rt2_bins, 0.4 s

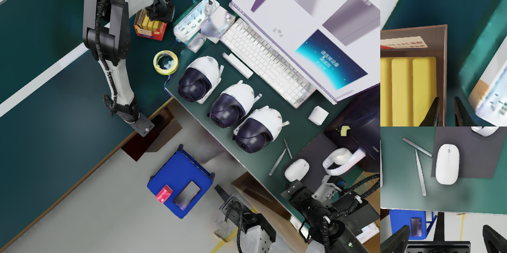R 184 -332 151, 29 -1 -96, -1 -100 1, 93. L 403 492 52, 30 16 -94, 47 -88 0, 19. Camera 37 17 803, 11 10 -99, 67 -74 0

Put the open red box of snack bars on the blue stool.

0 128 128 128 128 128 128 1 128 129 124 127 131 128 206
